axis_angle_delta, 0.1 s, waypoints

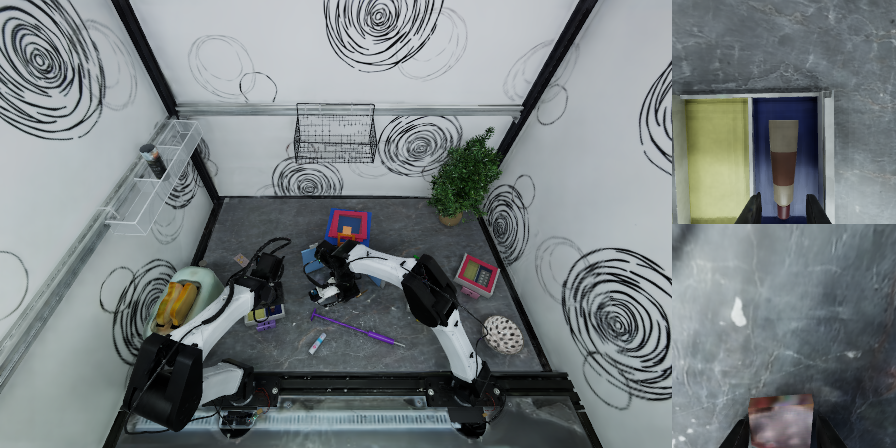R 281 24 14, 0 0 -100, 93 37 0, 41. L 254 262 63, 32 10 -94, 26 -97 -1, 25. Camera -126 52 888, 64 0 -77, 0 -100 1

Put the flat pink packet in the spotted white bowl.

right position: 0.0 0.0 1.0; rotation: 0.86 -0.51 0.06 0.8; gripper: 2.7
left position: -0.1 0.0 0.0; rotation: -0.54 -0.38 -0.75 0.7; gripper: 2.4
